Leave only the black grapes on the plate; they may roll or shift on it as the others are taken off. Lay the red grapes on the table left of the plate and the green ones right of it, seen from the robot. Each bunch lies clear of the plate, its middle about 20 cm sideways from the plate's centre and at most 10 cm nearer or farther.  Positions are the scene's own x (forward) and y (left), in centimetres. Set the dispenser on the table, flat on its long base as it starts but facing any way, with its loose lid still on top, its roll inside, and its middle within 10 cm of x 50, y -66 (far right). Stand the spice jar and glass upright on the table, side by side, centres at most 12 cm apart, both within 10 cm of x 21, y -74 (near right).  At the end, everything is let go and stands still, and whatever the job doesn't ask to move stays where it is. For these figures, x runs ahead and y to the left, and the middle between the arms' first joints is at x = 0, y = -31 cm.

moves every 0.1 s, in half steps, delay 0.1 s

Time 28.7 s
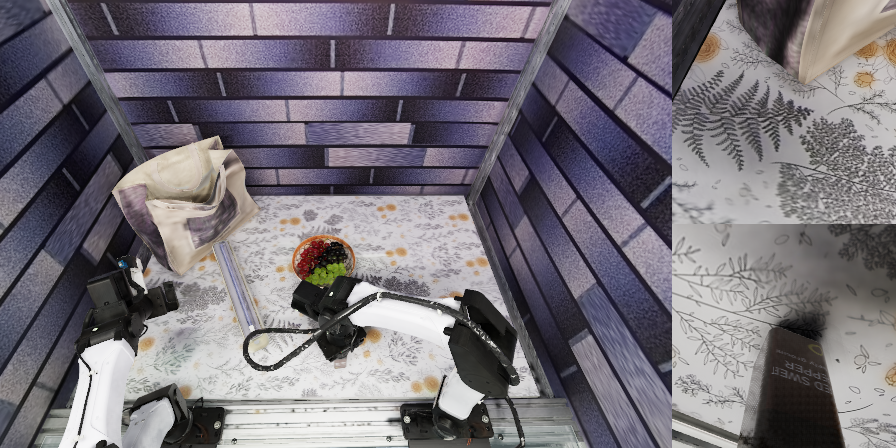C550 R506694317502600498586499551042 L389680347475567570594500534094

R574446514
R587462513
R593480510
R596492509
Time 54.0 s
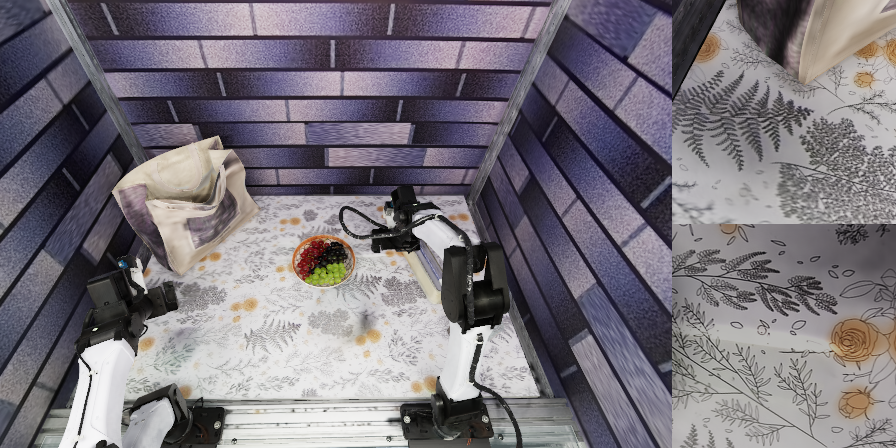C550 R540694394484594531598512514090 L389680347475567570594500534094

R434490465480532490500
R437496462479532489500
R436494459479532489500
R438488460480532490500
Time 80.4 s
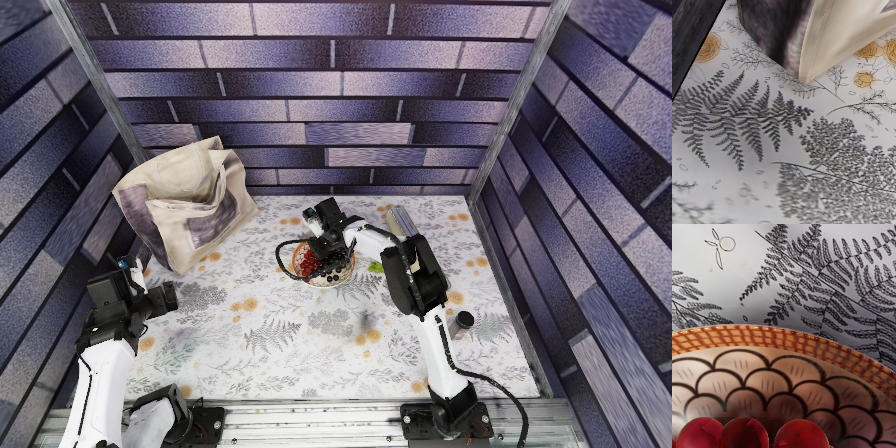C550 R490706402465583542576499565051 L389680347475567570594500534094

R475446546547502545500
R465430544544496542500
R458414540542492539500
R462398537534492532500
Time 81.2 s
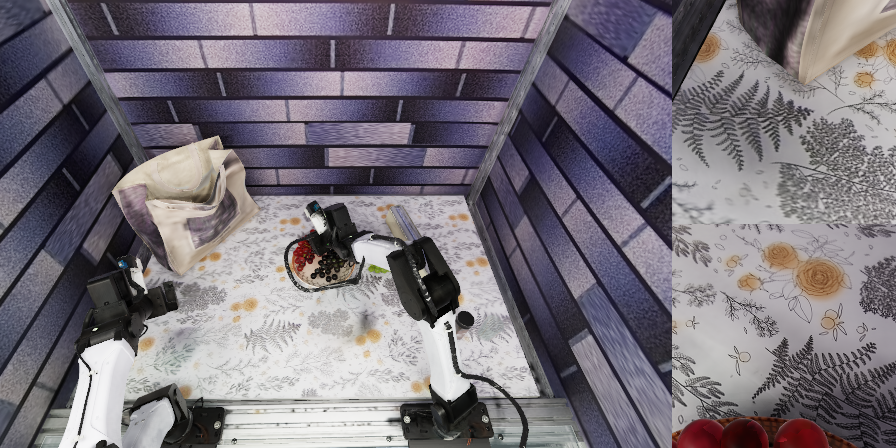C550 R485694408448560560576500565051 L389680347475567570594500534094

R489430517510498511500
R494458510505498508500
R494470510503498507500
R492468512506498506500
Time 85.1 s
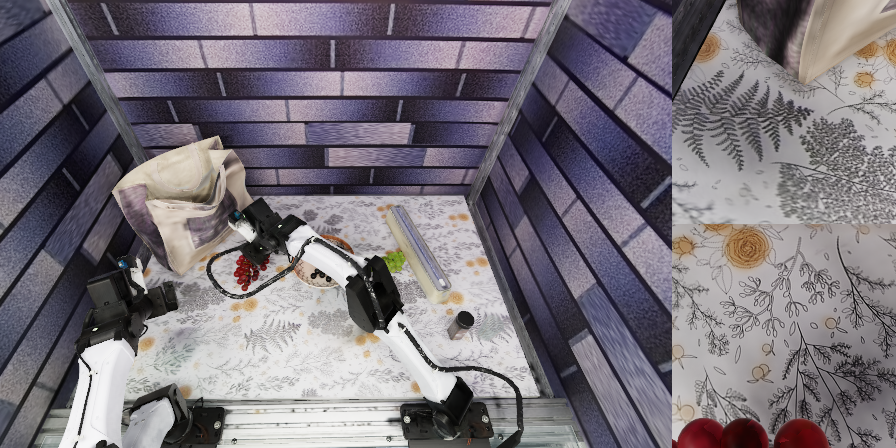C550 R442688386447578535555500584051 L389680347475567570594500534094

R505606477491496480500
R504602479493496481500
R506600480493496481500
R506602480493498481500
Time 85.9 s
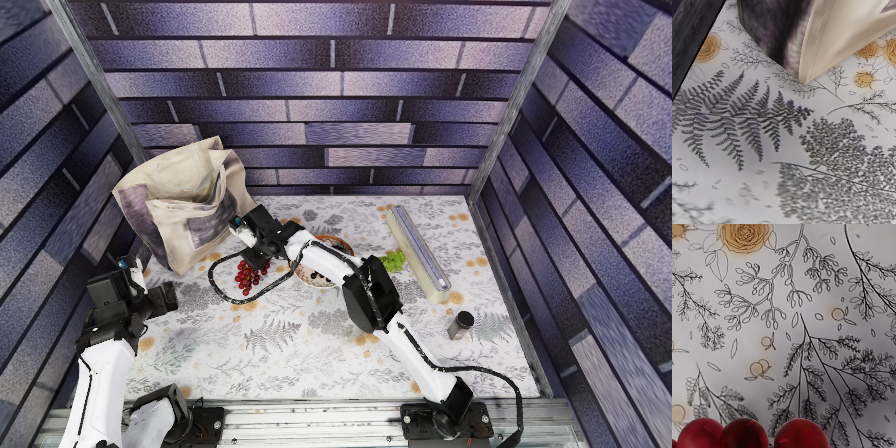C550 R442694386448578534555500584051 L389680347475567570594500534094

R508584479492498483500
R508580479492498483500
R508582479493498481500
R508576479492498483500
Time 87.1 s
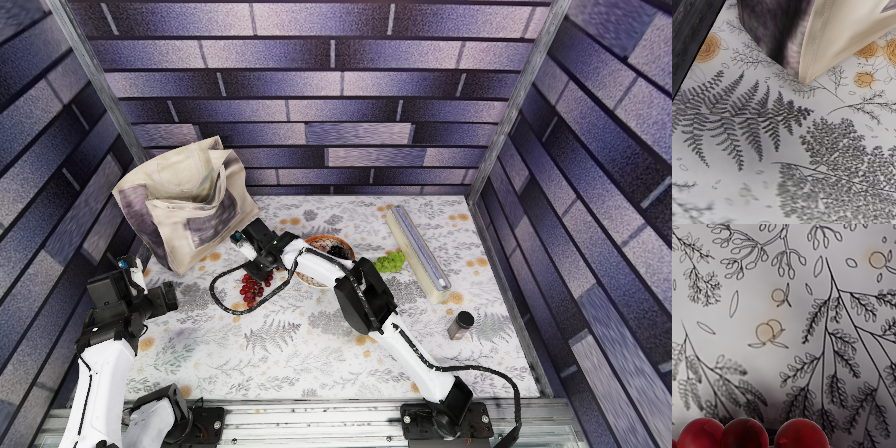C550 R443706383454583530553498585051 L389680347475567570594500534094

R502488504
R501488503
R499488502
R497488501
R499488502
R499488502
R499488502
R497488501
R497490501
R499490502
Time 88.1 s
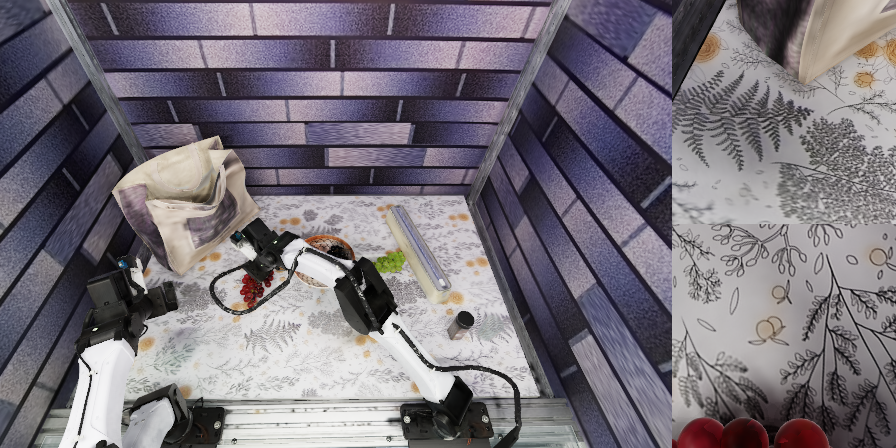C550 R443706382454584530553498585051 L389680347475567570594500534094

R499494502
hold
hold
hold
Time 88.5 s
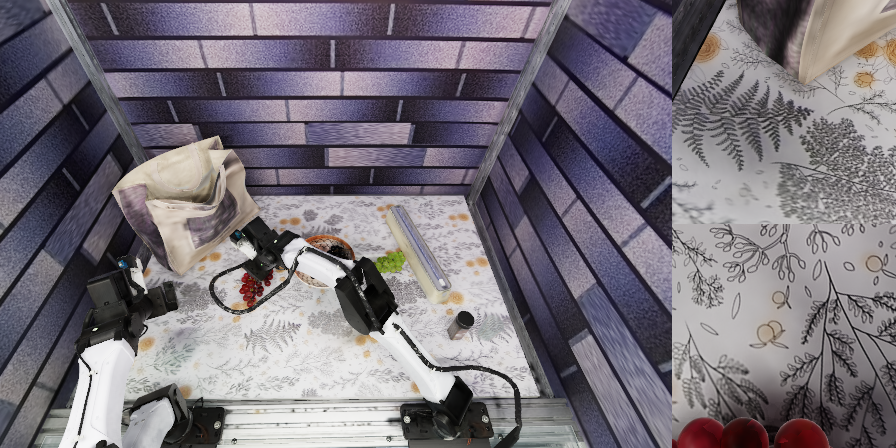C550 R443705383454583530553498585051 L389680347475567570594500534094

hold
R500502500500500500532
R500500500500500500532
R500500500500500500520
hold
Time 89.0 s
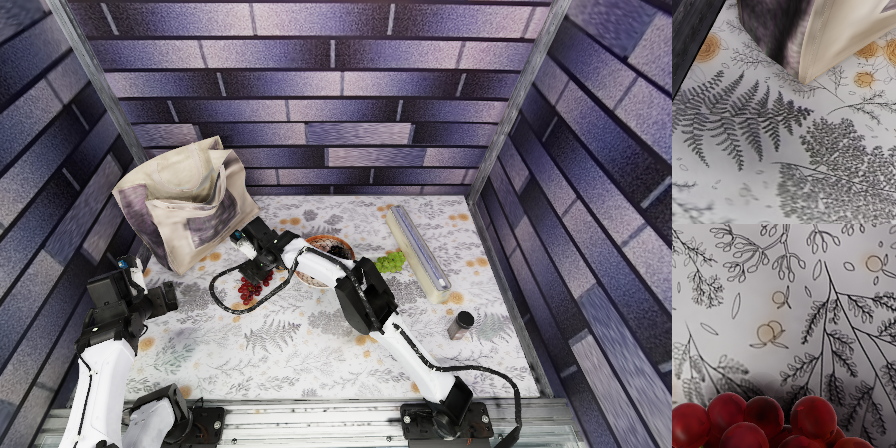C550 R443705383454583530553498585081 L389680347475567570594500534094

R513478491
R526456481
R534432477
R530416479
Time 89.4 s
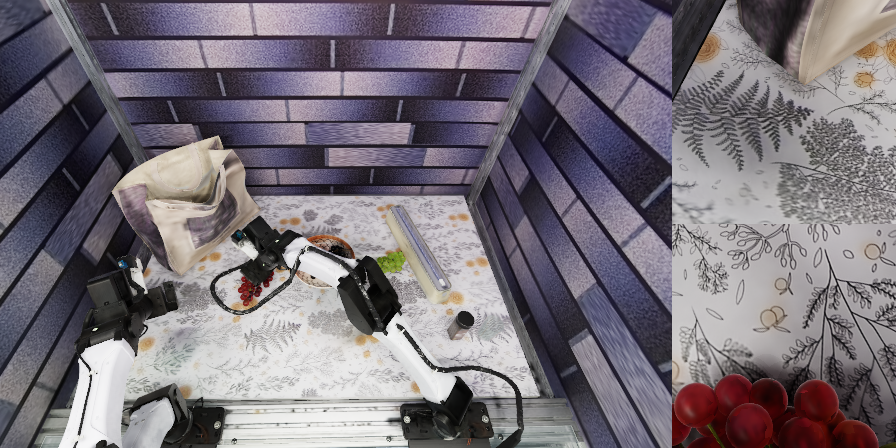C550 R445702381454584530553498585082 L389680347475567570594500534094

R521422485
R520442487496500495500
R518480490494500491500
R514500493494500491500
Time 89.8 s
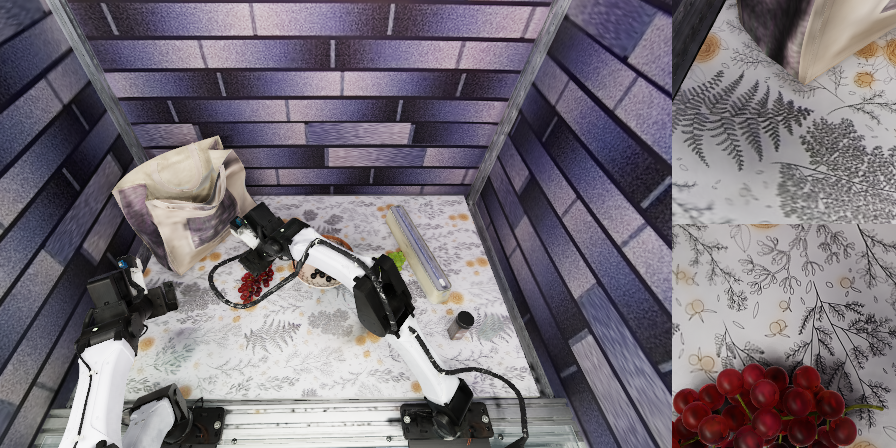C550 R447686379451581533553498585082 L389680347475567570594500534094

R513518494494500491500
R509518496495500492500
R506514499496500495500
R504512500
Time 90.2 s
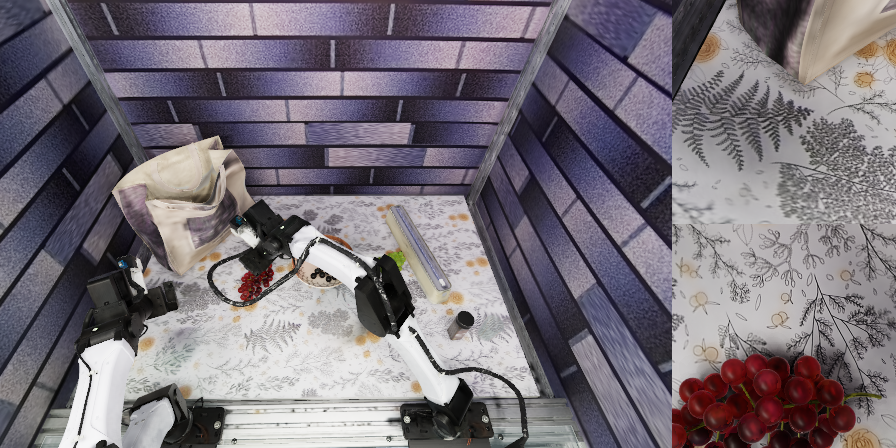C550 R448685378452582531553498585082 L389680347475567570594500534094

R503512502
R502514501
R502516501
R502516501
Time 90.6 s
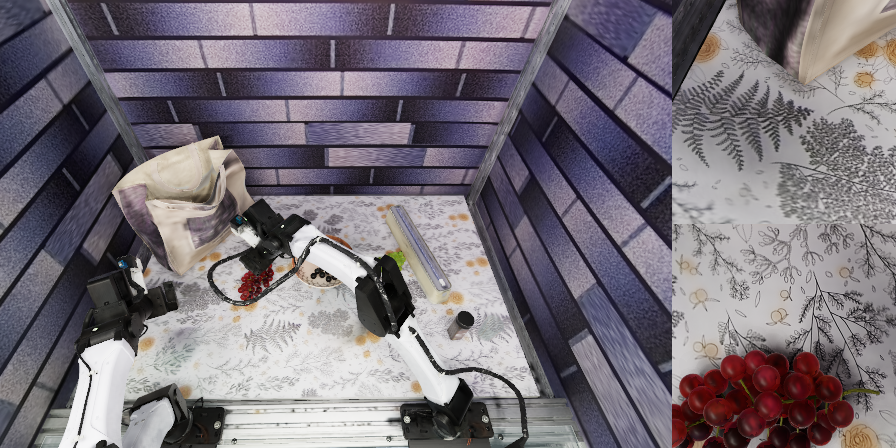C550 R448685378453582531553498585082 L389680347475567570594500534094

R500514500
R500514500
R499514502
R500514500
R500510500
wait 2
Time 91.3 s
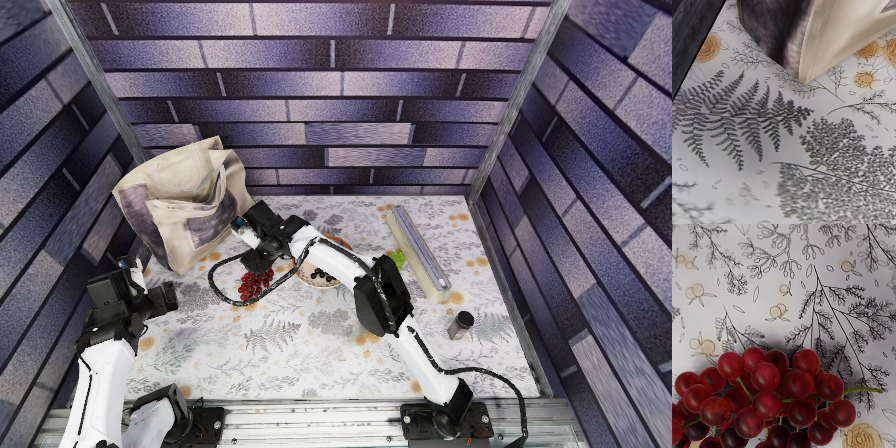C550 R448687378454583531553498585082 L389680347475567570594500534094

hold
hold
hold
hold
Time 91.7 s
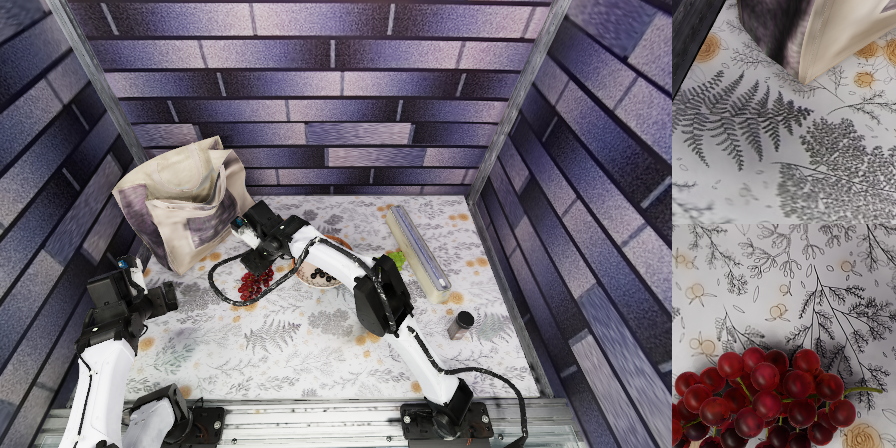C550 R448687378454583531553498585082 L389680347475567570594500534094

hold
hold
hold
hold
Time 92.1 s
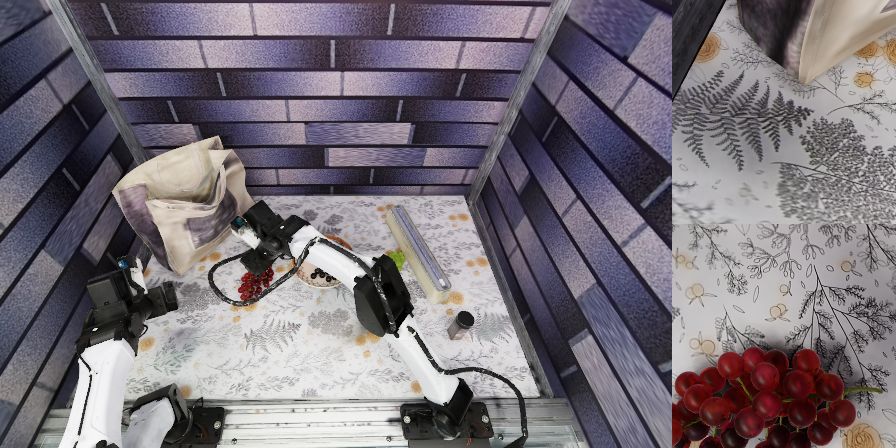C550 R448687378454583531553498585082 L389680347475567570594500534094

hold
hold
hold
hold
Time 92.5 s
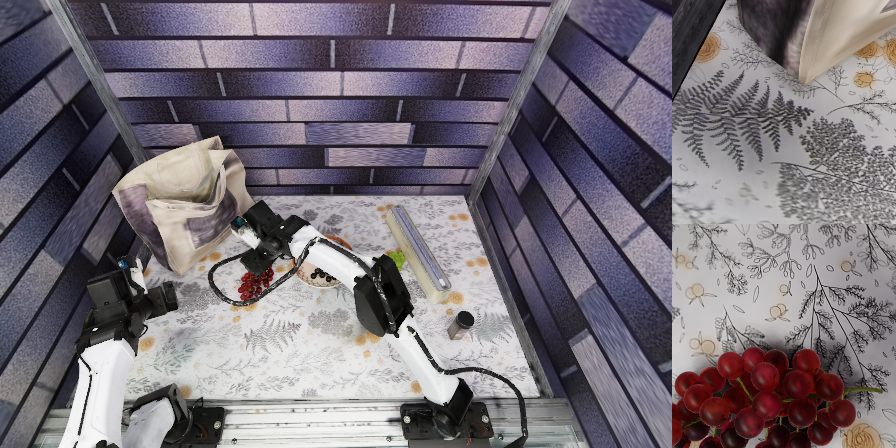C550 R448687378454583531553498585082 L389680347475567570594500534094

done
